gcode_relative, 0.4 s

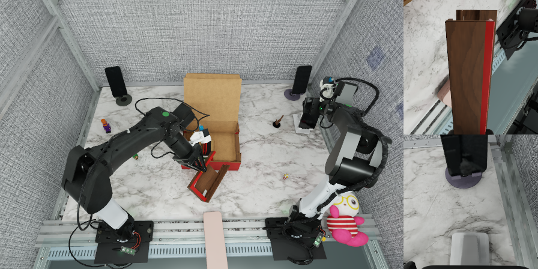R 463 -469 150, 75 -10 -65, -11 -99 3, 92. L 165 26 174, -39 -59 -71, -39 -59 70, 18. Camera -144 30 856, 55 -1 -84, -2 -100 0

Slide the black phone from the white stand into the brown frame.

T1 G91 G1 X-0.3 Y0.1 Z-0.5 A0.0 B0.3 C0.1 S91.0
T2 G91 G1 X0.0 Y0.0 Z0.0 A0.0 B0.0 C0.0 S0.0
